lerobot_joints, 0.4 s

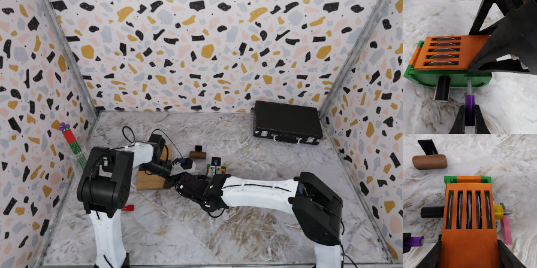R joints 64 114 81 -43 41 68, 290 12 85, 67 -15 -72, -19 -98 3, 62. L joints -12 114 69 -42 57 86, 315 96 63, -14 -83 -53, -99 17 0, 11. Camera -136 88 848, 66 -4 -75, -2 -100 3
{"right_j1.pos": 64.2, "right_j2.pos": 114.5, "right_j3.pos": 81.0, "right_j4.pos": -42.6, "right_j5.pos": 41.5, "right_j6.pos": 67.5, "right_grip.pos": 63, "left_j1.pos": -12.0, "left_j2.pos": 114.5, "left_j3.pos": 69.0, "left_j4.pos": -42.4, "left_j5.pos": 57.1, "left_j6.pos": 86.3, "left_grip.pos": 11}

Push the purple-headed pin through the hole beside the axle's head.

{"right_j1.pos": 64.2, "right_j2.pos": 114.8, "right_j3.pos": 81.4, "right_j4.pos": -41.5, "right_j5.pos": 41.3, "right_j6.pos": 68.4, "right_grip.pos": 21, "left_j1.pos": -14.8, "left_j2.pos": 114.7, "left_j3.pos": 68.3, "left_j4.pos": -37.6, "left_j5.pos": 57.9, "left_j6.pos": 83.0, "left_grip.pos": 0}
